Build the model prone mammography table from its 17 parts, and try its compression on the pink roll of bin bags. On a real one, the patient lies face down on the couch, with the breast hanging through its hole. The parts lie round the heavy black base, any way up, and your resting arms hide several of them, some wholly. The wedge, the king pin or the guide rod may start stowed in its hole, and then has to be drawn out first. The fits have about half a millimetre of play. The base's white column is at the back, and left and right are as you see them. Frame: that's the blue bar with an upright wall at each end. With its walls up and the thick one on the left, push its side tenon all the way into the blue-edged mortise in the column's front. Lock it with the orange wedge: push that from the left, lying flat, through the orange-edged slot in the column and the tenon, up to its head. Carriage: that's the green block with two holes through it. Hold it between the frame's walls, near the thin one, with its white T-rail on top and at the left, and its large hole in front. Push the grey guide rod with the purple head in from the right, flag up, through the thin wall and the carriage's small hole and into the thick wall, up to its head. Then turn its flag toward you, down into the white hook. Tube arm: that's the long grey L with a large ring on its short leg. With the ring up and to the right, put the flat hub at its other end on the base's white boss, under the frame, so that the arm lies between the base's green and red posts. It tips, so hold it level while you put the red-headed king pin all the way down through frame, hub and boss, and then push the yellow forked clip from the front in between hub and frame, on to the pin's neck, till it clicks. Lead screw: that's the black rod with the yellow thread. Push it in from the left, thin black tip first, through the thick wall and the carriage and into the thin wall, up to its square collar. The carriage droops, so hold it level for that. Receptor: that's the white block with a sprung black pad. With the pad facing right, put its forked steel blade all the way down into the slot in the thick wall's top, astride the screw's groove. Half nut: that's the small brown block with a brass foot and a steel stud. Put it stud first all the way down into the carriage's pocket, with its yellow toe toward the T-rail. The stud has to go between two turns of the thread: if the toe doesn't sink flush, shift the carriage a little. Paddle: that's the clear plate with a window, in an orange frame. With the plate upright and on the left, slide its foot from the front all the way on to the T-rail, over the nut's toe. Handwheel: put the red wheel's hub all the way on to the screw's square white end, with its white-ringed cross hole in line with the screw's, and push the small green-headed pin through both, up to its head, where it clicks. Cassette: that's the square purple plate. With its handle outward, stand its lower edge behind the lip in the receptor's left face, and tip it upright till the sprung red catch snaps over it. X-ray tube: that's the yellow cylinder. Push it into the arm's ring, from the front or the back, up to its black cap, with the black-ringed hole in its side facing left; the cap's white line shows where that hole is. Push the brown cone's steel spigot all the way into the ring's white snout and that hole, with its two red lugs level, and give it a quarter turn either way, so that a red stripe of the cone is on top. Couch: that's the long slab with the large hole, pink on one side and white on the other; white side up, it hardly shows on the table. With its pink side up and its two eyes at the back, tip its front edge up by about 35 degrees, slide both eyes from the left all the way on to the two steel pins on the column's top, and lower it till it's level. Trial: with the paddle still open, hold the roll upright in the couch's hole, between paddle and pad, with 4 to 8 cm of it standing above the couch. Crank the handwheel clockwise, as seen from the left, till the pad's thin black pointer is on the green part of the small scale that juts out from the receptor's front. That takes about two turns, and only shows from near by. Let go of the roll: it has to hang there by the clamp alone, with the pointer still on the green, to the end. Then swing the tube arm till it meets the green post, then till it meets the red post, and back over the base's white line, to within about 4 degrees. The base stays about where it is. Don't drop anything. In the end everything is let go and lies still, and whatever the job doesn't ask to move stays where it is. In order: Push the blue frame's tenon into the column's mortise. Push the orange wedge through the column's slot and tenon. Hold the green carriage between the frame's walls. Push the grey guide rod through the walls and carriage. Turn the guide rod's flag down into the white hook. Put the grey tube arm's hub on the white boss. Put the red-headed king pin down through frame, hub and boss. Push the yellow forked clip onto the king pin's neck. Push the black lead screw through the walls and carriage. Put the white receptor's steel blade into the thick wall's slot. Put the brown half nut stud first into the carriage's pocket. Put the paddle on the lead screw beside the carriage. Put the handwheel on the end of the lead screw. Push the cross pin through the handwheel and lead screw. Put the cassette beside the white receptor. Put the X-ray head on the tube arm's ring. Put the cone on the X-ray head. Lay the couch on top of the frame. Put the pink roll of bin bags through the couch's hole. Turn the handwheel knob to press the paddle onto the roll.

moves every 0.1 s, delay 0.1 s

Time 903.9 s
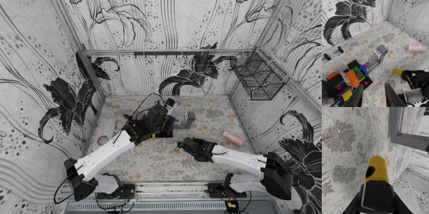C549 R554693348521571567510430571046 L513639358554553565577500436032

R484477513529510522490
R485476511529511523490
R486474509528511524490
R488474507528510525490
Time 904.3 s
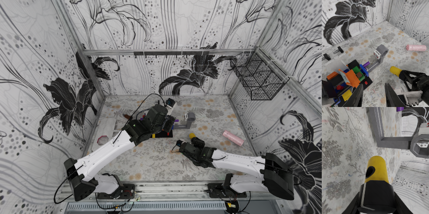C549 R551691350517556581526418551046 L513639358554553565577500436032

R490473506528510526490
R491473505527510527490
R491472505526510529490
R492472504526510530490
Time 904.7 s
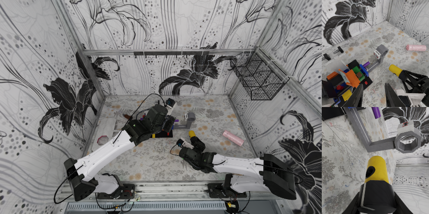C549 R550689351515544589539415535046 L513639358554553565577500436032

R495473508525511530490
R497473512524511531490
R496475517520509526490
R496478519515506519490
